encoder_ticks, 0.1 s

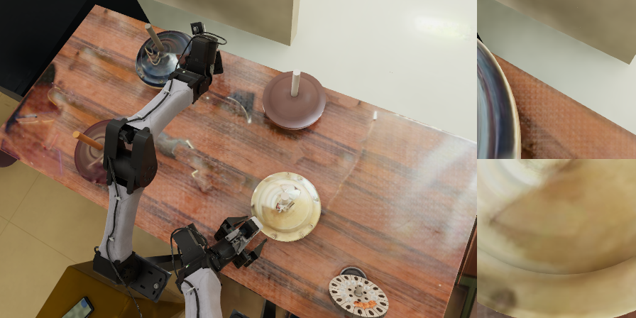R joints 58 94 36 -23 54 78, 241 -60 37, 72 -35 -60, -42 -91 1, 73. L joints 3 148 122 -14 -23 -20, 659 300 47, 67 42 -61, 53 -85 -1, 29. Camera 236 -127 851, 19 22 -96, 44 -89 -12
2710,3116,2462,1791,2657,2937,73,2085,3737,3431,1884,1787,1826,29

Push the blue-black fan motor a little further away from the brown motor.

2710,3116,2462,1791,2657,2937,74,2081,3743,3430,1876,1792,1823,30
